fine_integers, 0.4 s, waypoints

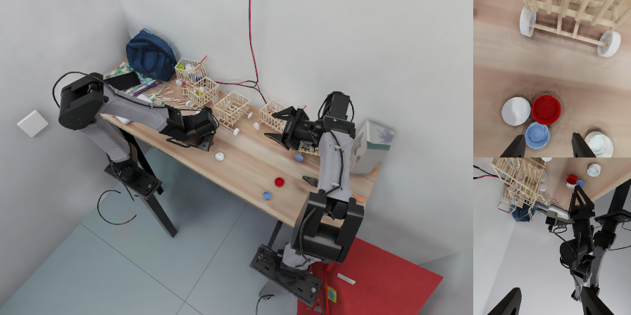R 289 -78 265, 2 90 -43, -93 -13 -33, 59. L 251 158 47, 50 -1 -87, 15 -98 10, 47. Camera -186 -247 907, 44 27 -86, 53 -85 0
28864,-7840,26546,-17191,12004,7279,5935,25054,15753,4674,29740,2685,7894,4673

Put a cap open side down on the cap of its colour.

28870,-7842,26537,-17191,12004,7279,6054,24066,16938,1504,30941,2702,6994,4628
